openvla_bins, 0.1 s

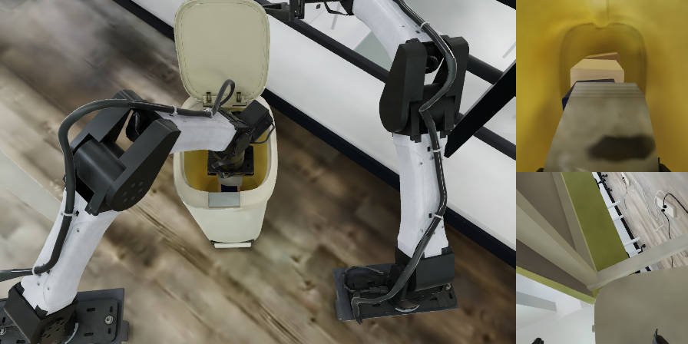R 0 -353 704, -100 4 4, 6 76 65, 60. L -67 -6 893, -7 26 96, 100 0 7, 60. Camera 1088, 5 -45 -89

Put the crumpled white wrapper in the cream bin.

128 128 128 128 128 128 165 127 128 128 128 127 128 124
